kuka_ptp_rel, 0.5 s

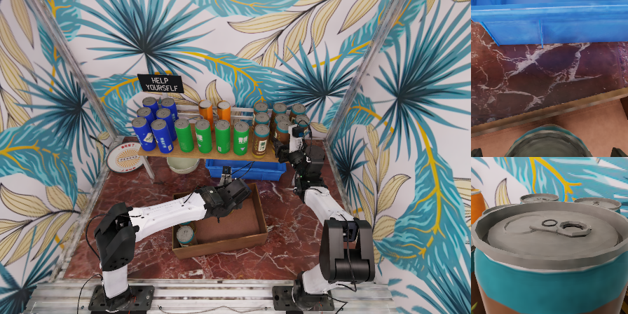R joints -1 89 55 33 -22 0, 485 -246 289, 93 37 -2, 37 -93 0, 56. L joints -57 110 88 -39 -33 -44, 327 -37 140, 67 -4 -74, -8 -100 -1, 82. Camera -98 -59 896, 63 -2 -78, 0 -100 2

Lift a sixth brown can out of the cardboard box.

R: PTP_REL {A1 0.02, A2 2.80, A3 -4.68, A4 7.39, A5 0.02, A6 0.00}
R: GRIP(43.7)
L: PTP_REL {A1 -0.01, A2 -0.09, A3 -0.16, A4 0.03, A5 0.04, A6 0.08}
L: GRIP(82.3)
